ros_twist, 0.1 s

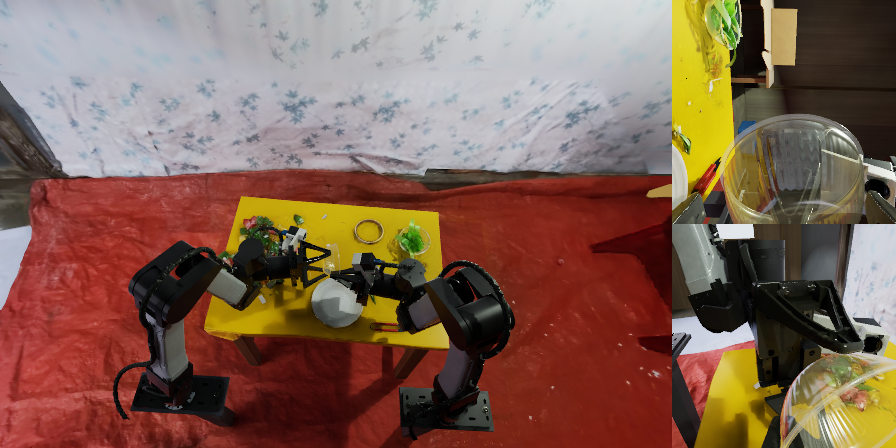R 261 -37 136, 17 99 -2, 99 -17 -3, 4. L 294 -12 132, 18 -98 -3, 4 -2 100, 93. Camera -141 -45 967, 55 1 -83, 5 -100 2

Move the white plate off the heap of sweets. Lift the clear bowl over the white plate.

right_twist: {linear: {x: -0.005, y: 0.002, z: 0.000}, angular: {x: 0.00, y: 0.00, z: 0.00}}
right_gripper: {position: 0.000}
left_twist: {linear: {x: 0.000, y: 0.000, z: 0.000}, angular: {x: 0.00, y: 0.00, z: 0.00}}
left_gripper: {position: 0.093}
